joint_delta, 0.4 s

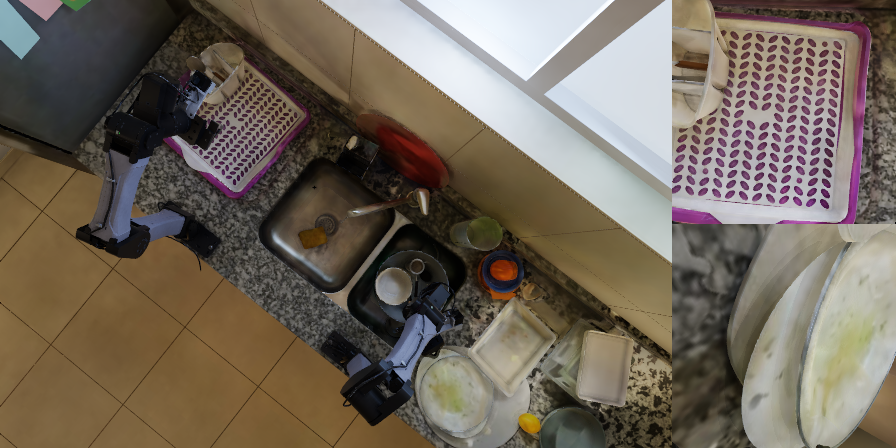R joints -8 89 45 -61 47 19, 165 -454 216, -27 -69 -67, -24 -62 75, 28. L joints 14 76 100 -85 7 10, 272 360 458, 49 1 -87, 4 -100 1, 92. Camera 208 -82 1473, 6 4 -100, 62 -79 0

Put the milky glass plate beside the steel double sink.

R497504494492531508501
